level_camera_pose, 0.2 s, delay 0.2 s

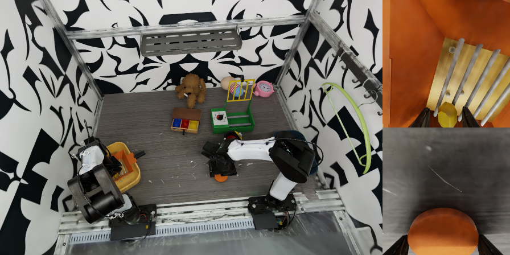R 125 920 345, 1 100 -1, 100 -1 9, 70. L -372 879 327, 0 100 0, 66 0 75, 32. Camera 940, -2 83 56, 100 2 0
R531730336501600499600499509070 L407720332500600500566500575032

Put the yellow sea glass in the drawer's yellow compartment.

R528714340500600500600500506066 L407720332500600500566500575021
